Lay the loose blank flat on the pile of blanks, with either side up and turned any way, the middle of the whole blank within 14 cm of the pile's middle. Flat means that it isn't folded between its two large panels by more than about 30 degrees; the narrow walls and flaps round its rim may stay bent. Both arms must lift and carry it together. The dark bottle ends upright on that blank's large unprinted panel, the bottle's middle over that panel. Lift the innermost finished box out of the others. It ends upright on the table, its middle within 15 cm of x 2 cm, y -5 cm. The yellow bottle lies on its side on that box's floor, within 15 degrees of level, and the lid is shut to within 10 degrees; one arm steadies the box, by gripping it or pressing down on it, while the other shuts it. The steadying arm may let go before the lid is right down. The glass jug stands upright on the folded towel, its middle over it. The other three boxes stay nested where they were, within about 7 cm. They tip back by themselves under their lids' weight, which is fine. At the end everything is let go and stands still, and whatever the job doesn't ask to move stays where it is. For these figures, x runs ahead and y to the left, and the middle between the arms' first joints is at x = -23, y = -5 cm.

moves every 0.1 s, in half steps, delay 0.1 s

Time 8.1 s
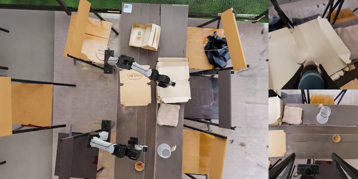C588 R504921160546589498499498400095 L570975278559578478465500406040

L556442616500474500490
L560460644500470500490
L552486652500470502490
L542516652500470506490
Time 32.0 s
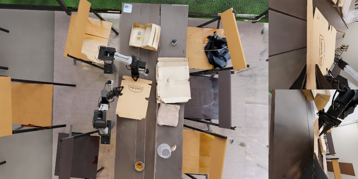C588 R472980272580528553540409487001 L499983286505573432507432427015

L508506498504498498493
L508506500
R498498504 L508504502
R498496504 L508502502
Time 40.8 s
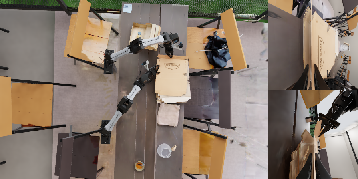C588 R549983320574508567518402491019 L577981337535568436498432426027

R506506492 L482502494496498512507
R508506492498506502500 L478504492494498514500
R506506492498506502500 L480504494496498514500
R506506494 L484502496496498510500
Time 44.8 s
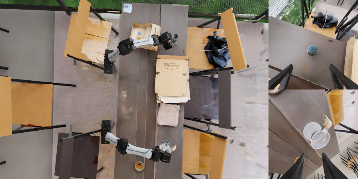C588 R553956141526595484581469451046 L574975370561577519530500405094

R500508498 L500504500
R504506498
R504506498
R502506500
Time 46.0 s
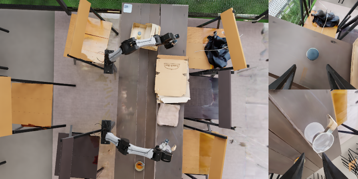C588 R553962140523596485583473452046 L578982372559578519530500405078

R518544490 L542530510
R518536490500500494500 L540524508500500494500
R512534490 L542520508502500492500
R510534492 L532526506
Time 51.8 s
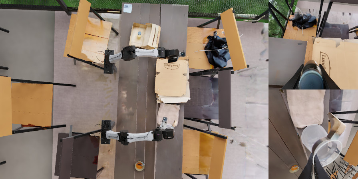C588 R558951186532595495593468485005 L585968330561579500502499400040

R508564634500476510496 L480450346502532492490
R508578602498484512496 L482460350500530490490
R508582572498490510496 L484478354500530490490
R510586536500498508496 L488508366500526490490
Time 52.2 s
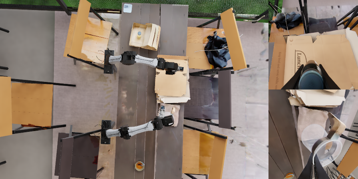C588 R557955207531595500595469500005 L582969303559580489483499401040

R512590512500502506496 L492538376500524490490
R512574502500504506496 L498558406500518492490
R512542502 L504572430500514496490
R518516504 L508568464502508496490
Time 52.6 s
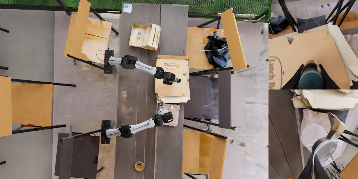C588 R557966210527596499596473502005 L579977283559579480469499405040

R514516502 L512556482500504494490
R510518500 L512526494500502492490
R506518500 L510510498500500494490
R506518500 L504510500
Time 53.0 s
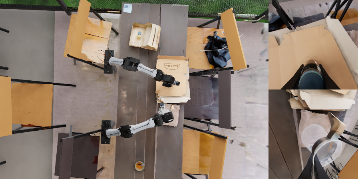C588 R558965210529596500596471501005 L580984279560577479467499405040

R504518500 L500510502
R504518500 L498510502
R502514500 L498512504
R502506500 L498512504
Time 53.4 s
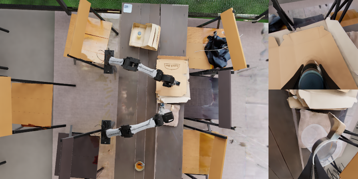C588 R558967210529596499596471500005 L580984279560577478467499405040

R500506500 L498510504
R500506500 L496510502
R498506498 L496510502
R498504498 L496510502
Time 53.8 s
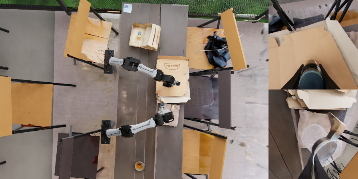C588 R559967210529596500596471500005 L581984279561576478467499405040

R496504498 L496510504
R496504498 L496510504
R496504498 L496510502
R496504498 L496508502
R496504498 L496508502
R496504498 L496508504
R498504498 L496508502
R496504500 L496508502
R496504498 L496508502
R498504500 L496508502
R498504498 L496508502
R498504500 L496508502
R498504500 L496506502
R498504500 L496506502
R498504500500500502540 L496506502502500502537
R498504500500500502540 L496506504502500502537
R498504500500500500528 L496502502500500502524
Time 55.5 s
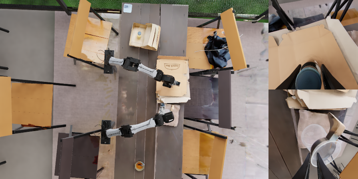C588 R559967210529596499596471500043 L579989279558579480467500406075

R496502500 L506476498
R496502502 L514460494496500490500
R498498502 L514460494496500490500
R500494502 L514462494496500490500
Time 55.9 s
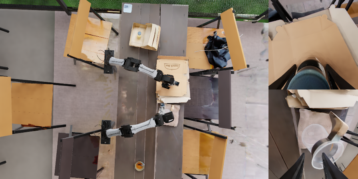C588 R559968210528596499596472500046 L578991280556580480467500406076

R498494502 L514462494496500490500
R492476502 L498438500496500490500
R486458502 L484414504496500490500
R480430500 L462380526494496494471
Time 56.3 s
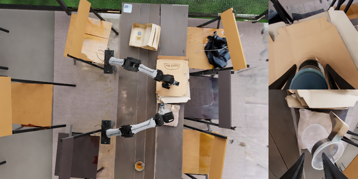C588 R559969210528596499596472500046 L579987280558579480467500406076

R476404498 L442374548492492500471
R474400500 L442394586486482512484
R466414498 L452420622478472520500
R466444498 L462446644472466526500
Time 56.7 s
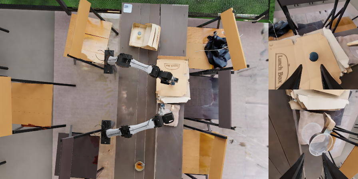C588 R558956210531595500595469499046 L574960290565573479473496404047

R472468500 L462456644468464530500
R478480502 L456450632462464526500
R486480504 L452436624458464522500
R490478504 L440438624454462518500
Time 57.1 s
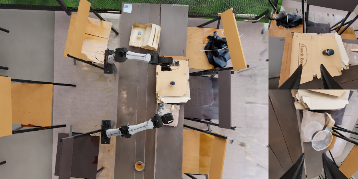C588 R555955209528596499596472499046 L570951316562577482496480402047

R494478504 L434444626450460518500
R494480504 L422460624446458516500
R496484502 L418470618444456516500
R496490500 L410476610442456512500
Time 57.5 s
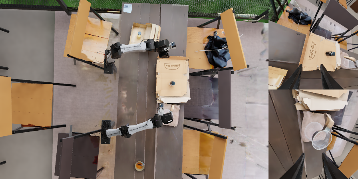C588 R554954210528596499596472499046 L563942338564575482519463409047

R498490500 L402488602440456512500
R500492498 L394502592436456510500
R500494500 L394508584436454506500
L392522572434456502500
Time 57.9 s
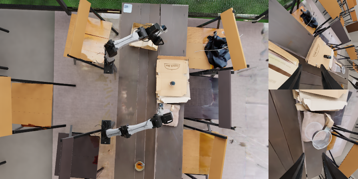C588 R554953210528596500596472499046 L548937361568571483542443429047

L394528564436456498500
L398542556438456492500
L404550552440458488500
L422544540448464486500
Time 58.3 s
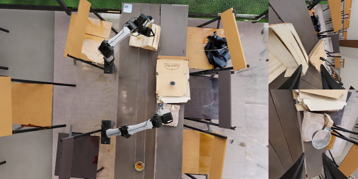C588 R554952210529596500596471499046 L529942375573567485558428462047

L440534534456472484500
L470516512470484486500
L490504496480494488500
L502496488488502490500
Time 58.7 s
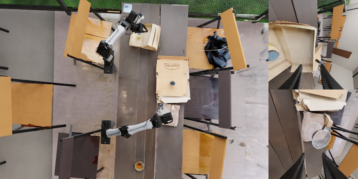C588 R554952210529596500596471499046 L519948382578561487560421486047

L502498486490502494500
L500504486490502496500
L500506486490502498500
L500506488492502498500
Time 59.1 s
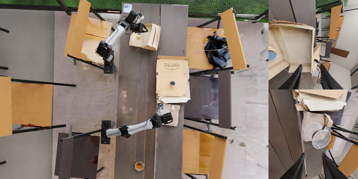C588 R554952210529596500596471499046 L519947382580559486557419487047

L500504492494502498500
L500504496
L498502498
hold
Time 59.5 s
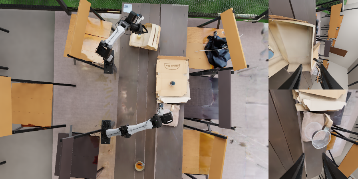C588 R554952210529596500596471499046 L519947380580557483556418489047

hold
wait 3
L516514498
L536526492
L552538490500502502500
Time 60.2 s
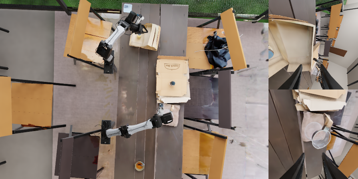C588 R554952210529596500596471499046 L520948380581557483556418490047

L564544490
L560546500
L552542504504496506500
L540532508504494504500
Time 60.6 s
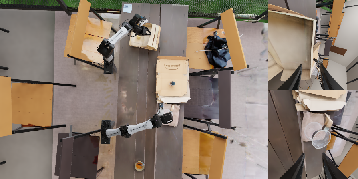C588 R554952210529596500596471499046 L527953377580557480556418489047

L532524508504496504500
L522520510504496504500
L516518508504496504500
L512514508504496504460
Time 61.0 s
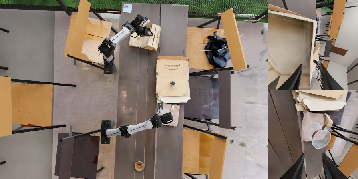C588 R554952210529596500596471499046 L531955377580557481556418489047

L510512506504498504460
L508514504502498504474
L508512502
L508508502
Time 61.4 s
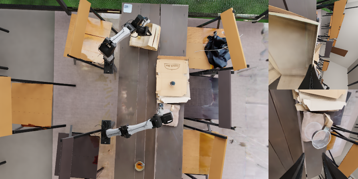C588 R554952210529596500596471499046 L531956378580558482557418489002

L506506502
L498504504500500496500
L490502506500500490500
L476496508496500478500
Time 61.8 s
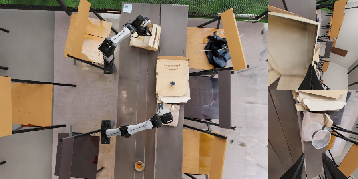C588 R554952210529596500596471499046 L532956377580557482556418489001

L464492508494500468500
L462492508496500476500
L466494506496500476500
L470496506496500478500
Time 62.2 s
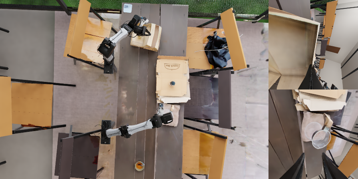C588 R554952210529596500596471499046 L529955378588543480543410492001

L468496508496498478500
L468496506496498480500
L476496506498498486500
L476496506498498488500
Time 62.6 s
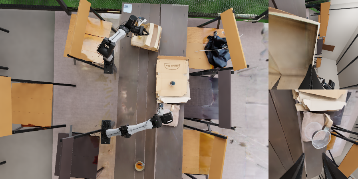C588 R554952210529596500596471499046 L526954378592533479533406493001

L476498508498498488500
L472496508496498484500
L476496506496498488500
L482498506498498492500
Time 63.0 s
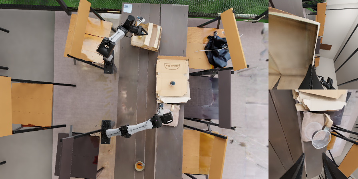C588 R554952210529596500596471499046 L523954379594527478526404495001

L488498504
L490498504
L490498504
L490498504
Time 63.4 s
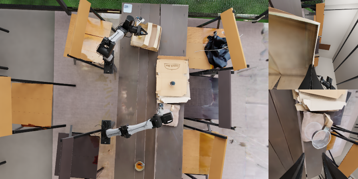C588 R554952210529596500596471499046 L523954379594525478524403495001

L490498504
L494498504
L496500502
hold
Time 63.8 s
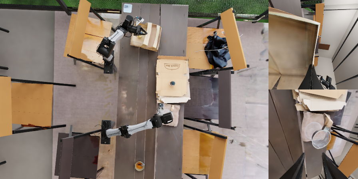C588 R554952210529596500596471499046 L522954379595524478523403496001

hold
hold
hold
hold
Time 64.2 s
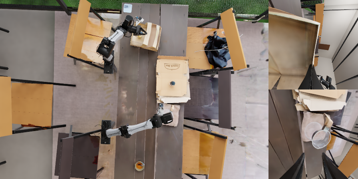C588 R554952210529596500596471499046 L522953379595524478523403496001

hold
L500500500500498502540
L500500500500500500540
L500498498500502500532
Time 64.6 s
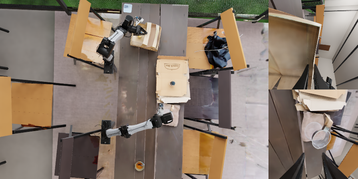C588 R554952210529596500596471499046 L521954380595525480525403496027

L502492496500504498508
L502492496
L502490498
L504488498504504496500
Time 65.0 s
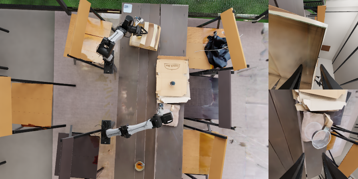C588 R554952210529596500596471499046 L521955380595526480526403497046

L504490498
L476482504
L448476510504502498500
L434470510522500508520
